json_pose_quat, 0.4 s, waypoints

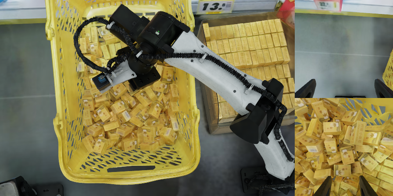R 265 42 177, -9 34 -93, 89 44 8, 45. L 276 395 294, 45 0 -89, 2 -100 0, 94. Camera -19 18 985, 28 -2 -96, -8 -100 0
{"right": {"position": [0.265, 0.042, 0.177], "rotation": [0.130, -0.513, -0.839, -0.126], "gripper": 0.045}, "left": {"position": [0.276, 0.395, 0.294], "rotation": [0.000, 0.973, 0.008, 0.231], "gripper": 0.094}}

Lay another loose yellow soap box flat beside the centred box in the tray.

{"right": {"position": [0.267, 0.054, 0.166], "rotation": [0.137, -0.495, -0.847, -0.135], "gripper": 0.044}, "left": {"position": [0.275, 0.395, 0.294]}}
